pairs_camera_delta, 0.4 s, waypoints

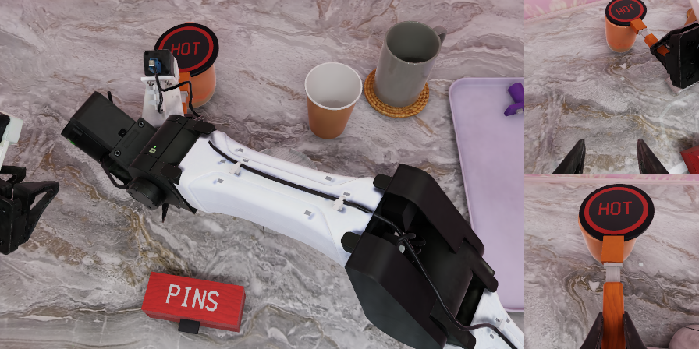R -115 -66 724, 1 -38 93, 100 -4 -3, 17. L -274 11 625, 34 -32 88, 90 37 -21, 46. Camera 723, -2 -45 -89

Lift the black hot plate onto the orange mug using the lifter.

R: position x=-3 y=+2 z=+1 rotation rx=-0.2 ry=-0.7 rz=-0.4 grip=-17 | L: position x=+0 y=+0 z=+0 grip=-1
